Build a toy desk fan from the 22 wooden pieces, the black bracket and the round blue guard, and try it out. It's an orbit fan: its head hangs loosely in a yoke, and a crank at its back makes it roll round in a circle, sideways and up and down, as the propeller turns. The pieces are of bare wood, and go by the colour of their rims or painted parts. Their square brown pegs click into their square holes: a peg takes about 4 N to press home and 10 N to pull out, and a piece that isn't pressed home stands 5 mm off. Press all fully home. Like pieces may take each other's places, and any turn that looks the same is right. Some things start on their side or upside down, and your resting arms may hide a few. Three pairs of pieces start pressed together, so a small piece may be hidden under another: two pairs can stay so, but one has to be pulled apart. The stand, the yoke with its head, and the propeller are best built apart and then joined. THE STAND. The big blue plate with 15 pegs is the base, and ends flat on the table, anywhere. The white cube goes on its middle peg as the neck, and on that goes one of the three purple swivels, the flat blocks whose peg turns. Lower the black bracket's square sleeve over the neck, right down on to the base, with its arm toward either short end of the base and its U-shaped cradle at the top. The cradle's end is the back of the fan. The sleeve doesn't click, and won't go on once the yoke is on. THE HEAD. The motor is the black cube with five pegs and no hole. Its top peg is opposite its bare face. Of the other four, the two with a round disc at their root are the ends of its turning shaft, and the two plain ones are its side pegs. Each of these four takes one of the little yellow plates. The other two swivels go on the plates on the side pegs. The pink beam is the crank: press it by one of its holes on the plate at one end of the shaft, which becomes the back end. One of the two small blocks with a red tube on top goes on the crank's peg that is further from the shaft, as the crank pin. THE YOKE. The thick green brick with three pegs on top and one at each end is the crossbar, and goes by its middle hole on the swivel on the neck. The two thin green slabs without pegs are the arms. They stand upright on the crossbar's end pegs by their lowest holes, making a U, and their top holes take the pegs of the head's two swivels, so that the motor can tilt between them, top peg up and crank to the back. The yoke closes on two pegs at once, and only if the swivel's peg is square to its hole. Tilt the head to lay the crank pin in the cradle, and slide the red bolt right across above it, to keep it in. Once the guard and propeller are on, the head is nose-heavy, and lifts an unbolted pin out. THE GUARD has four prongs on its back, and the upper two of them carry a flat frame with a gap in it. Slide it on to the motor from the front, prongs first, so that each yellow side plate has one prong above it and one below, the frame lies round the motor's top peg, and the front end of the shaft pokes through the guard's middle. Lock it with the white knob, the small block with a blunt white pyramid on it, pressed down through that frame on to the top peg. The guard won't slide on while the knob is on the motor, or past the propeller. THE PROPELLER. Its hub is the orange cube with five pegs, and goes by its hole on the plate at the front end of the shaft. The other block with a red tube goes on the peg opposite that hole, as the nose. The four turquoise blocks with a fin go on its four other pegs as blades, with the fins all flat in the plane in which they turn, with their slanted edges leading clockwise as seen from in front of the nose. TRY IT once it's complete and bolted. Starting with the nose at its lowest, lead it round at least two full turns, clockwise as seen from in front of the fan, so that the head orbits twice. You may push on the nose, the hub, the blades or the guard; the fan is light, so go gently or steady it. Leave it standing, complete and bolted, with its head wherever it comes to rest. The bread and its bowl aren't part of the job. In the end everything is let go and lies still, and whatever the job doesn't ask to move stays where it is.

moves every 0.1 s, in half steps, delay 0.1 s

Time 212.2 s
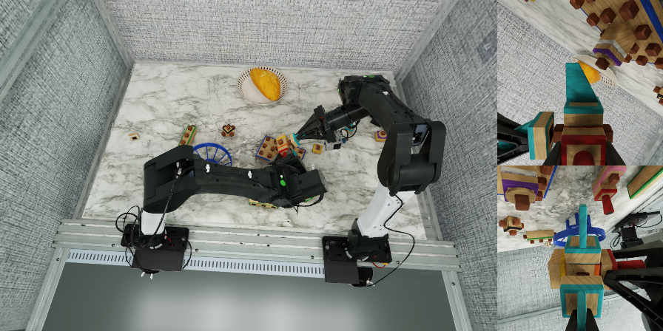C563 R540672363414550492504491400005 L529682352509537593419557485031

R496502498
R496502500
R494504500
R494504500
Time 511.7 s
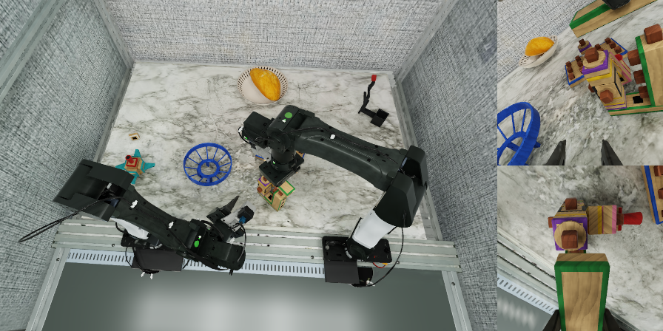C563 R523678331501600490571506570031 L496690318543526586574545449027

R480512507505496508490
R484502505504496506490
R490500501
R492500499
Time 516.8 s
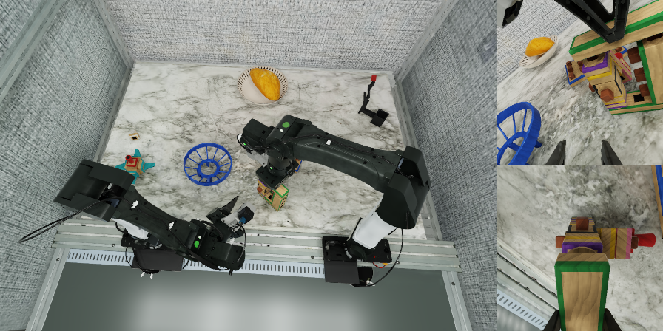C563 R520682331496600494568507573031 L496690318543526586573546449027

R496492502
R496494502
R496496502
R498498500
hold
R498500500
R498502500
hold
R498504500
R498504500
R498504500
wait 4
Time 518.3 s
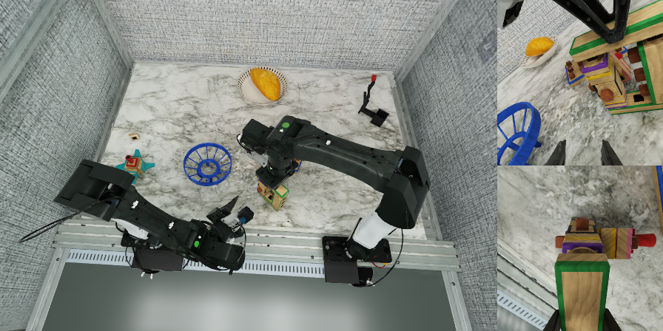C563 R519683331497600494568507573031 L496691318543526586573546449027

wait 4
R500496502498502502490
R500494504
R500498504
R500504502
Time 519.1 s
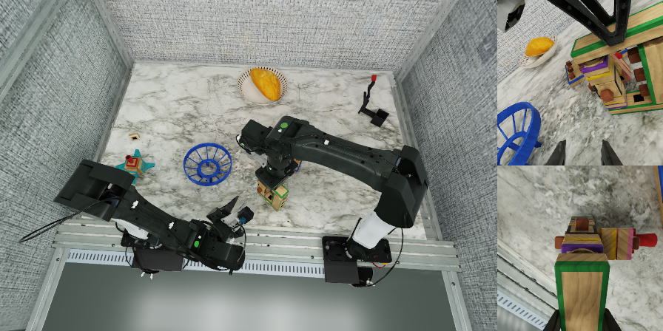C563 R519683331497600494568507573031 L496691318543526586573546449027

R502510500
R502516500496500500490
R510532495494500494490
R513544491489500489490
R515544491489500489490
R517546489489500487490
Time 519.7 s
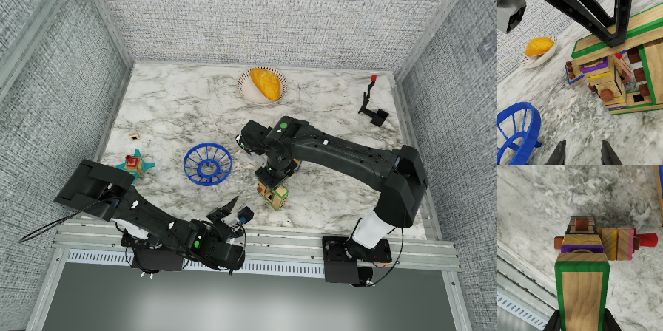C563 R519684332498600493568507573031 L496691318543526586573546449027

R517544489489500487490
R517540489489500489490
R517540491489500489490
R517540491489500489490
R517540489489500489490
R508520495496500496490
R500498502500500504490
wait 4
R500498502
R498496502502500506490
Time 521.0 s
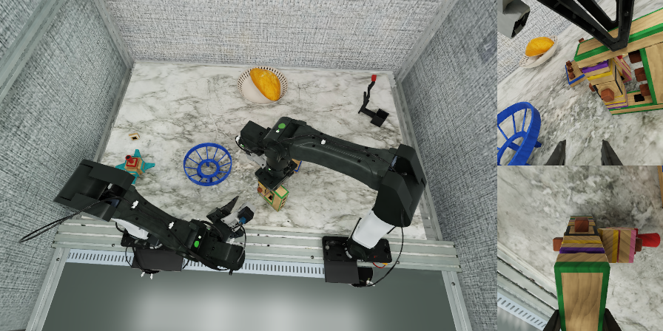C563 R520685331498600492568507573031 L496691318543526586573546449027

R498496502502500504516
R498496502502500504516
R498496502502500504514
R502496500
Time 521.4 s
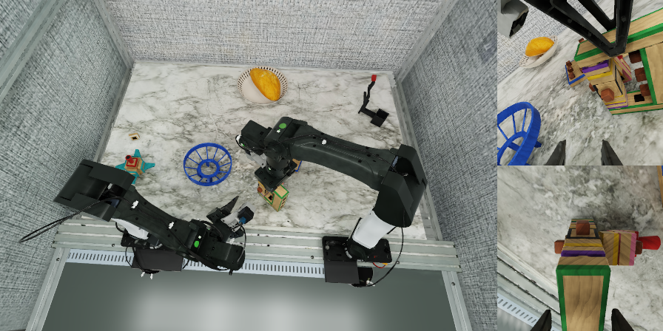C563 R519685332496600493568508573045 L496691318543526586573546449027

R506496498
R506496498
R506482498
R506470498
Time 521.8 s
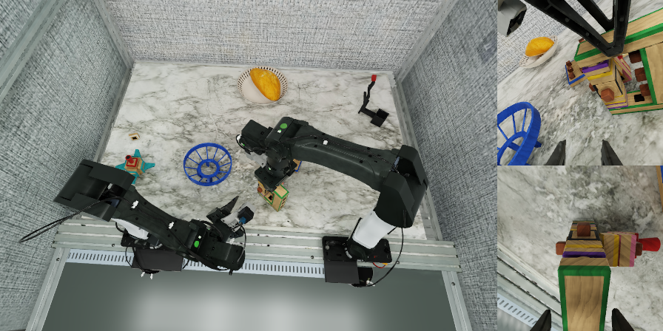C563 R519684332495600494568508573045 L496691318543526586573546449027

R527448516502508500505
R548430537506516504505
R593446568512536507506
R626470588518550507500
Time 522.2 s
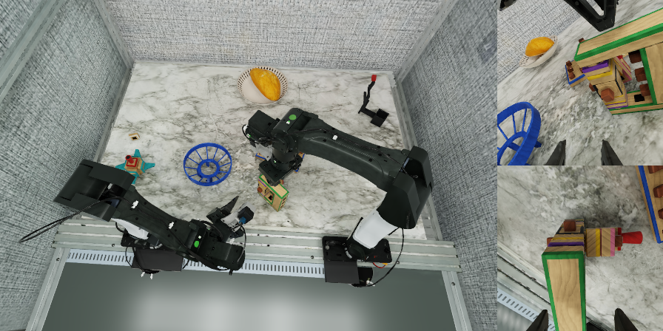C563 R523678336493600495573509568050 L496691318543526586573546449027

R642502597520558505500
R643522603522558501500
R633530612524556500505
R630530620528554500505
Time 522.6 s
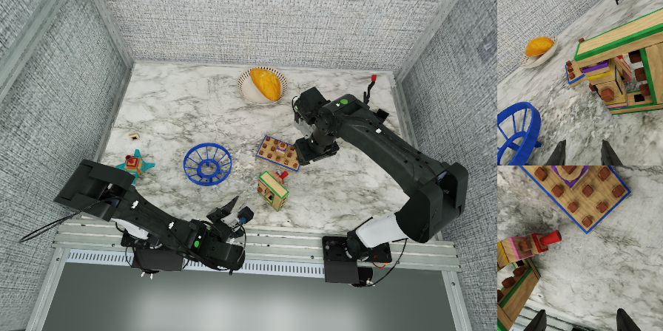C563 R548677350490599506592507539054 L496691318543526586573546449027

R630528624530554500505
R632528626532554498500
R635532630532554494500
R637542632528554492500
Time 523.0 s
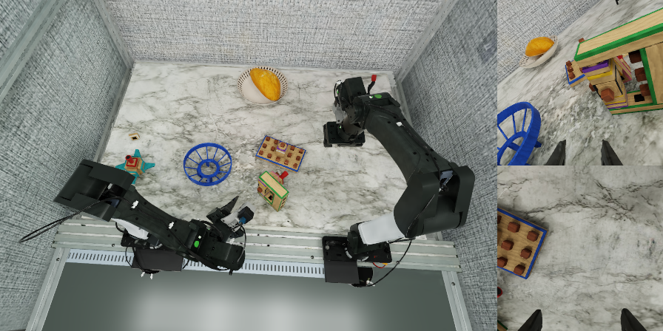C563 R575682368494597523600505503059 L496691318543526586573546449027

R639546631525554490500
R641544631527556490500
R643532637531558490500
R648524645533560488500
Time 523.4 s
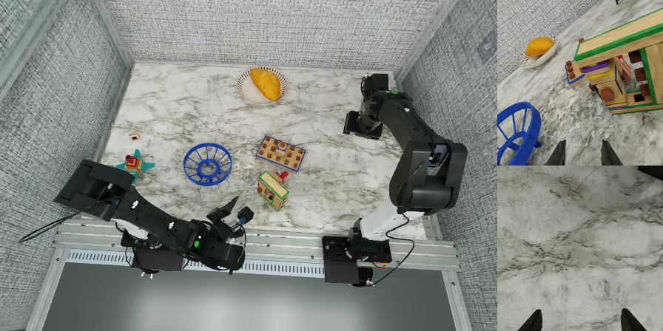C563 R594691381504596529598503478059 L496691318543526586573546449027

R649522645533558486500
R649526639529554486500
R621522613521538489500
R596516588515522491500
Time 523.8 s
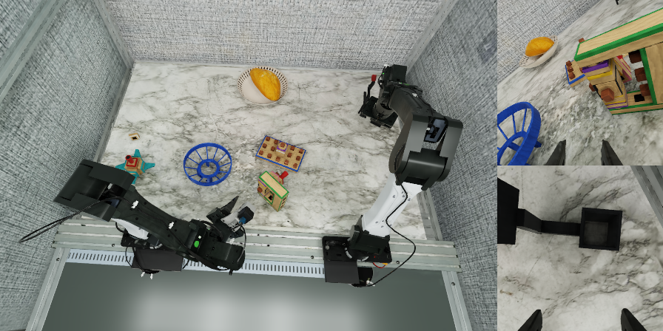C563 R619697402518591537587503451059 L496691318543526586573546449027

R554506555510510493500
R528500534508506494500
R512502523504504494500
R509506519504502496500
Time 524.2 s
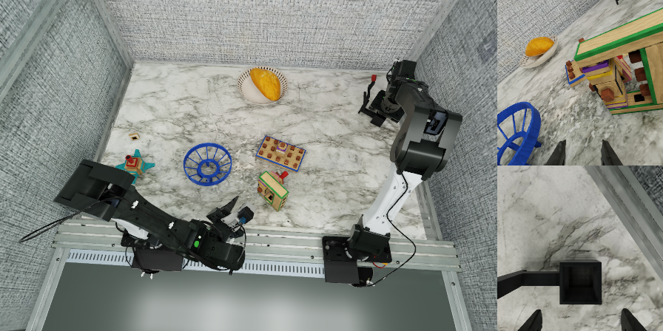C563 R624697406520590539585503448059 L496691318543526586573546449027

R509504519504502496500
R509506519504502496500
R507506518
R507504512
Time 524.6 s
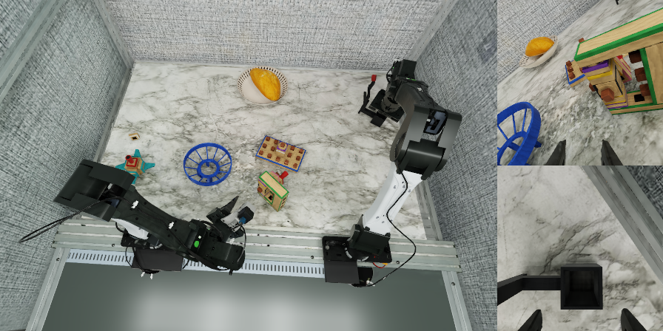C563 R625698407522589540585503447059 L496691318543526586573546449027

R502502506
R502498504
hold
hold
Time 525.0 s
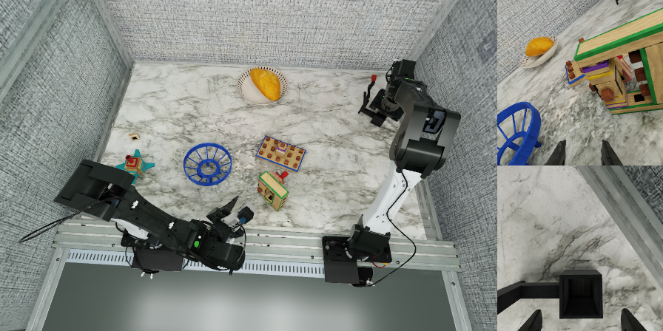C563 R626698408523589540585502447059 L496691318543526586573546449027

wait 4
R502510504
R506520508
R513536519
R518546527502498500500
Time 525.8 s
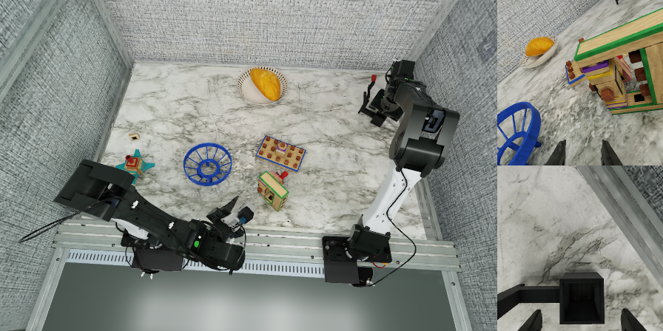C563 R626701409523589540585502447059 L496691318543526586573546449027

R520544529
R520534525
R515516521506496498500
R511506517506496498500
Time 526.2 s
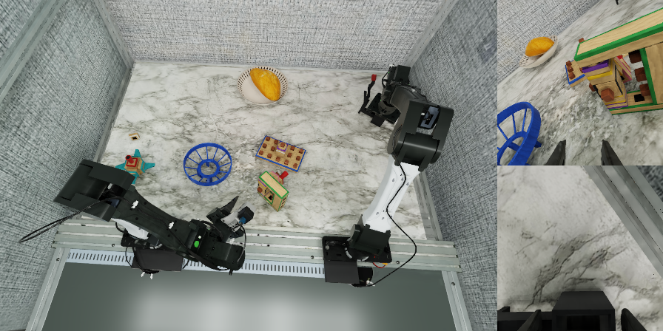C563 R628707413523589540584502446059 L496691318543526586573546449027

R506508508
R504508502
R502508498
R502508496
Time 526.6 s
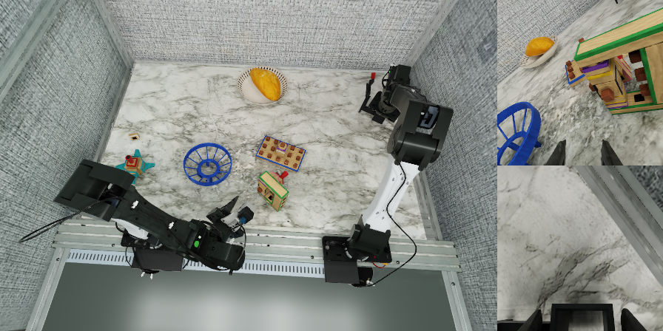C563 R629707415524587543584503446059 L496691318543526586573546449027

R500508496496496502460
R500508494496498502460
R500508494496498502460
R497508492496500502460
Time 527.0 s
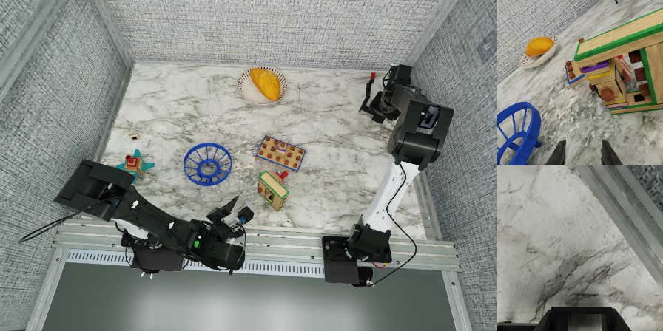C563 R630707415523587543585503448042 L496691318543526586573546449027

R497508492496500502460
R497508492
R497508492
R498494494
R498478494
R466444476496482500490
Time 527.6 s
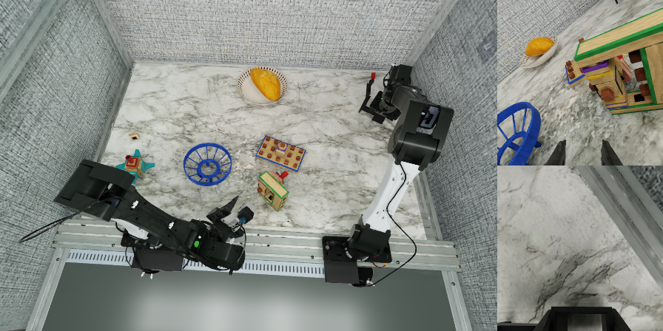C563 R630707414523588541585503448042 L496691318543526586573546449027

R434408464498464500490
R384406439500438500490
R349408425506418500490
R331452431514414499490
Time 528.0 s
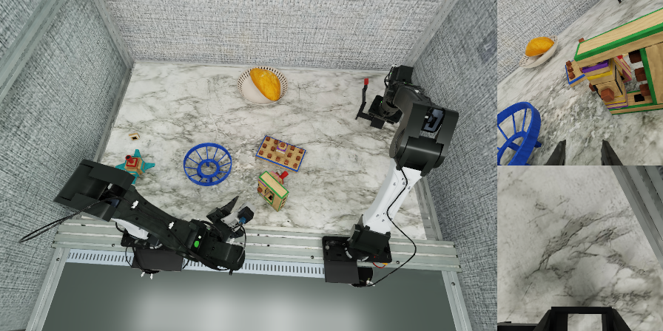C563 R622703405514592537592501462042 L496691318543526586573546449027

R334496440516418501490
R390518477520444499490
R444514510522468499490
R480482539528486498490
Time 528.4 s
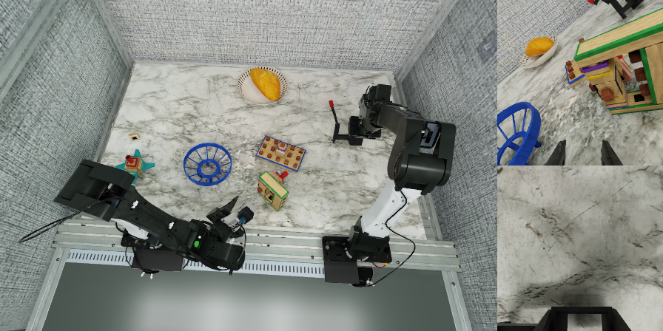C563 R599707392499593538600502499041 L496691318543526586573546449027

R486480531522492501490
R489482523516494501490
R489482519514496501490
R489482517514496501490
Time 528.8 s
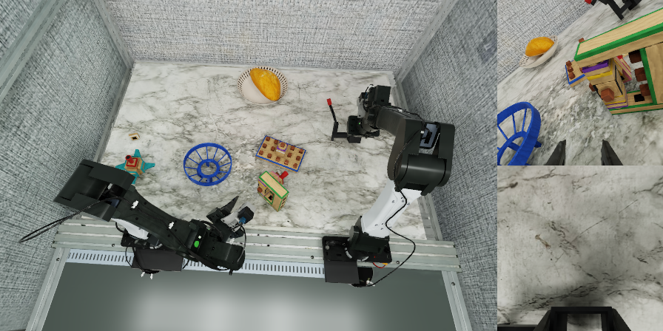C563 R599707394498591541600502501041 L496691318543526586573546449027

R489482517512496501490
R493482514512498499490
R495482512510498499490
R495482510508498499490
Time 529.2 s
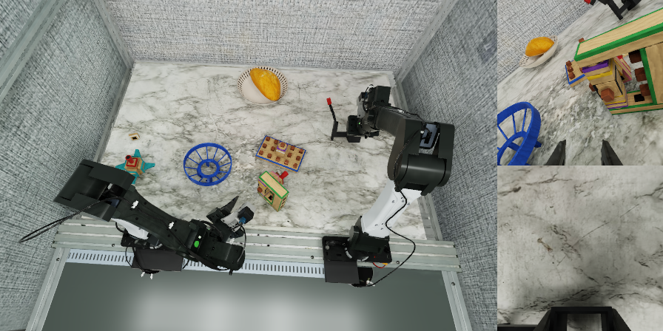C563 R599707395497590543600502501041 L496691318543526586573546449027

R495482508506498500490
R496484506
R498484506
R500486504
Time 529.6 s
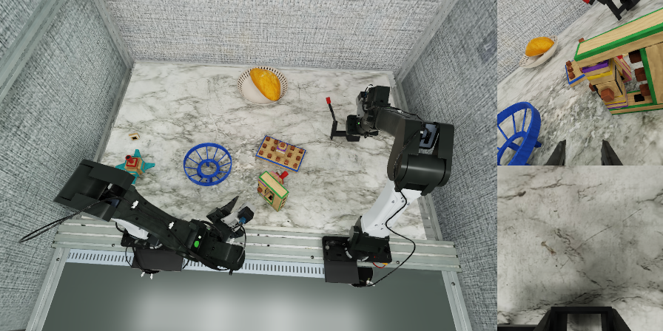C563 R598706395497589545600502502041 L496691318543526586573546449027

R500492502
R500496502
hold
hold
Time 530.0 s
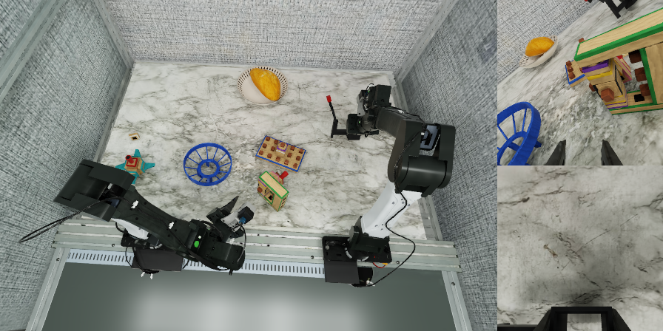C563 R598705395497589546600502502041 L496691318543526586573546449027

R500506500
R500512500
R500514500
R500518498
R500522496
R500524496
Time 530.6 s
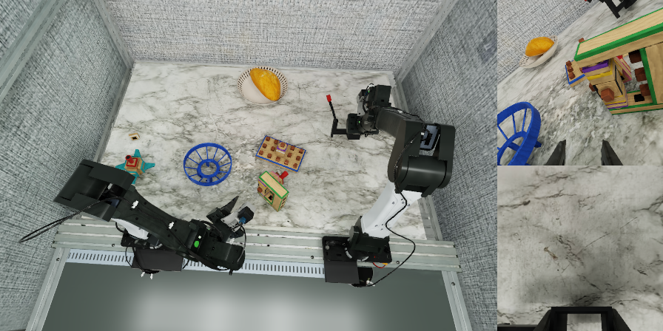C563 R598705396497588547600502502041 L496691318543526586573546449027

R500522496
R500522496496500500516
R500522494496500500516
R500524494496500500515
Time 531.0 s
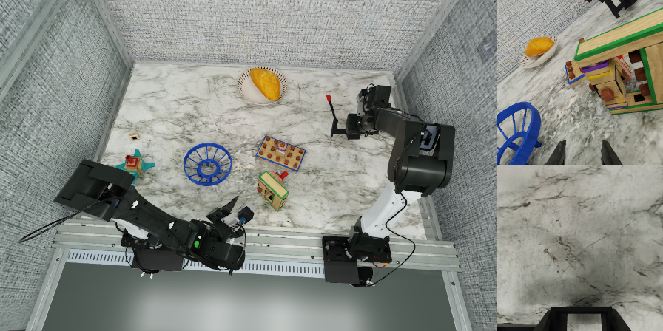C563 R598705397497588548600502502055 L496691318543526586573546449027

R499524492
R499522492494500500500
R502520494494500500500
R500516494
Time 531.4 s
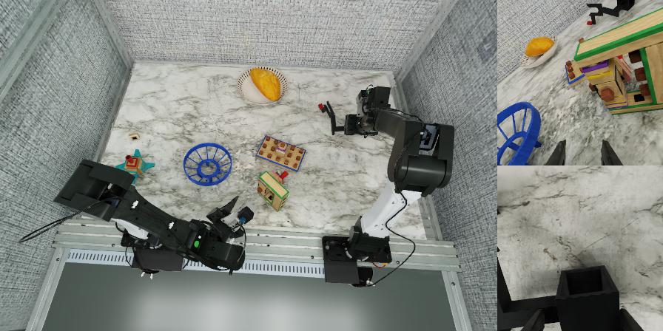C563 R598706396497588548600502502056 L496691318543526586573546449027

R502510496
R502508496
R502508496
R502508496
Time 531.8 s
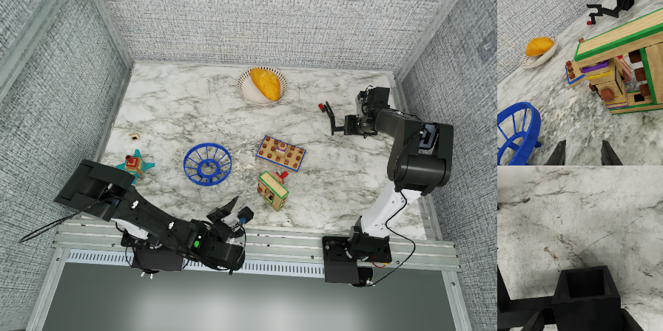C563 R597707396496588547600503503056 L496691318543526586573546449027

R502506496
R502506496
R502506496
R502506496
R501496490
R503484482
R502454468
R501424454
R500390464484500497500
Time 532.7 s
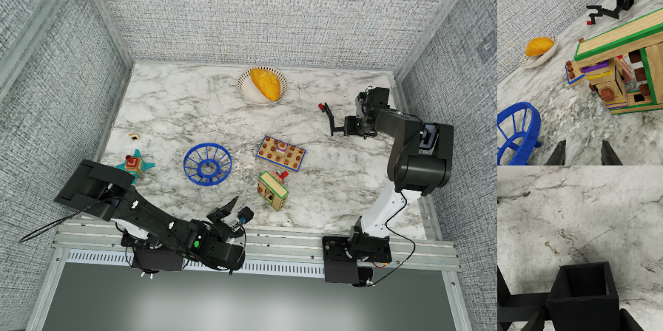C563 R597707393496590543600503503056 L496691318543526586573546449027

R499364486474496496500
R503386514459494493506
R503430516443492494506
R496512500428490495505
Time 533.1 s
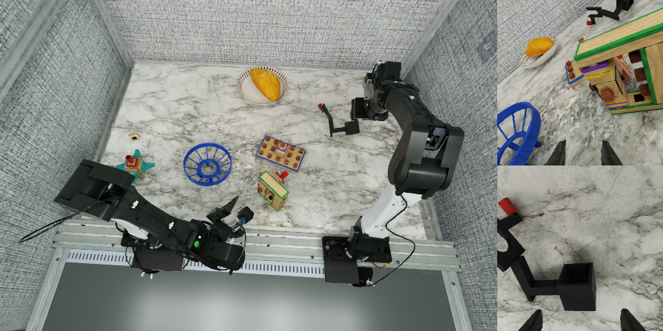C563 R598686401498593536600500505061 L496691318543526586573546449027

R497554488420490495500
R498554476438492496500
R500532476458494495500
R500498468478496497500
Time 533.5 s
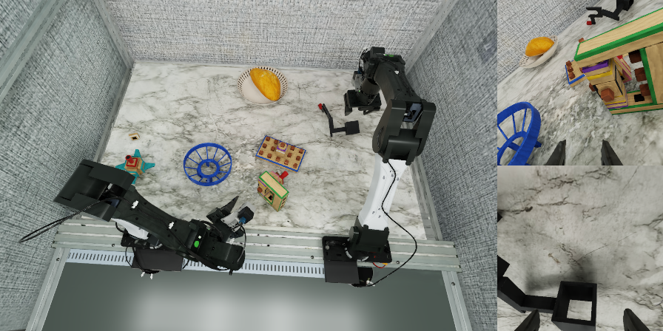C563 R598700405498600503600501509063 L496691318543526586573546449027

R501474482492498497500
R499468490
R500468496
R500470498
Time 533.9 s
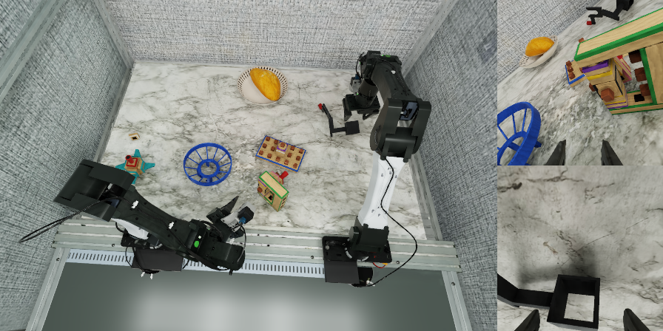C563 R598701403499600498599501510063 L496691318543526586573546449027

R500470498
R500472500
R500478498
R500480500
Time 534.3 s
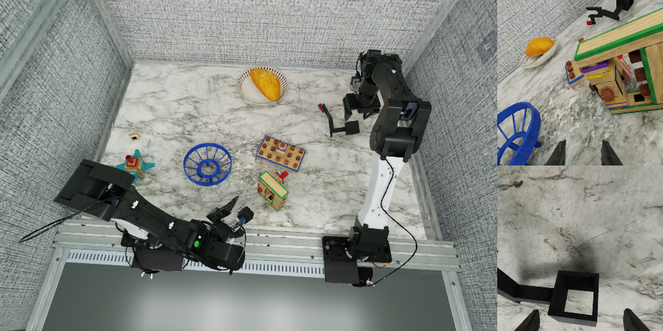C563 R598699402500600498599501510063 L496691318543526586573546449027

R500484500
R500484502
R500484504
R500488502
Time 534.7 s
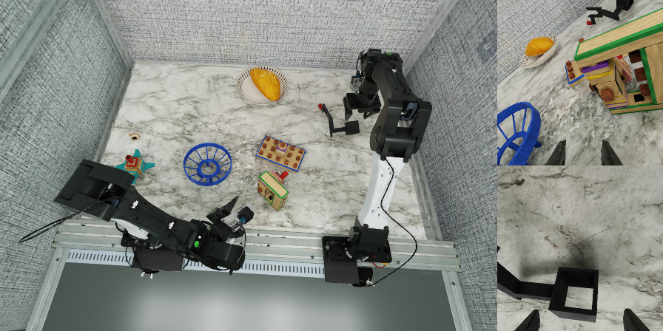C563 R598698402500600498599500510063 L496691318543526586573546449027

R500494502
hold
hold
hold
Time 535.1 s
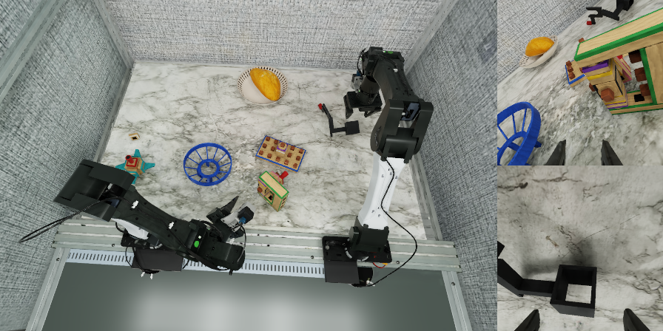C563 R598697402500600499599500510063 L496691318543526586573546449027

hold
hold
R500504500
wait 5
R500514500502500498500
R498524500504500494500
R498544502507500488500
R498552506513502483500
R501544514519502481500
R505534522521504483500
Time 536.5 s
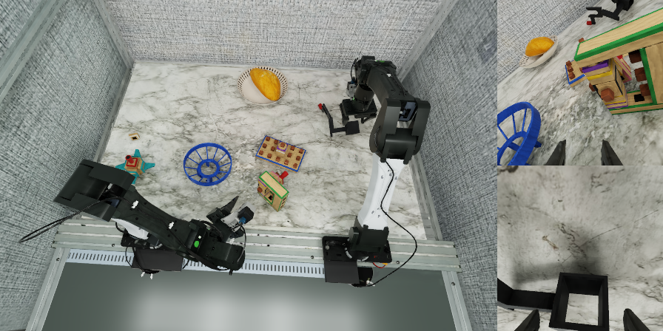C563 R596706400506600498599494513063 L496691318543526586573546449027

R510518527521506487500
R510520523515506489500
R507514516510506493500
R505508510508504495500
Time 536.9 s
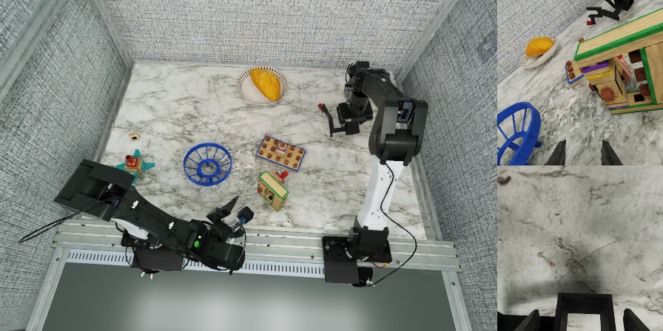C563 R597707402511599506599488512063 L496691318543526586573546449027

R504508506506504498500
R504508500
R504504500502504498460
R504502500502504498460
